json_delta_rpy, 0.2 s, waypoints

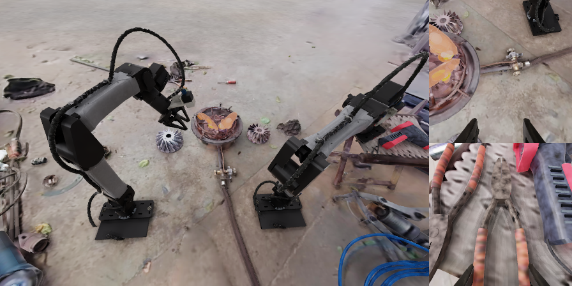R 129 -575 296, 26 -69 -68, -96 -29 -7, 50. L 226 64 269, -13 -68 -72, -98 17 2, 45. Camera -256 0 715, 65 -7 -76, -7 -100 3

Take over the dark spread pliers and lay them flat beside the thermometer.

{"right": {"position": {"x": 3.1, "y": -1.0, "z": -0.3}, "rotation": {"roll": -0.6, "pitch": -0.3, "yaw": 1.5}, "grip": 0.39}, "left": {"position": {"x": -0.2, "y": 0.1, "z": 0.0}, "rotation": {"roll": 0.0, "pitch": 0.1, "yaw": 0.0}, "grip": 0.50}}
